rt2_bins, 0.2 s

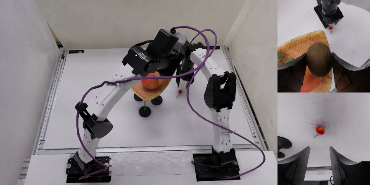R 413 -194 74, -1 0 -100, -17 -99 0, 43. L 346 -72 325, 58 -49 -65, -65 -76 0, 51. Camera -97 42 888, 50 2 -87, -1 -100 -2

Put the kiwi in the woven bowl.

0 128 127 123 129 126 114 132 126 130 127 125 124 127 228
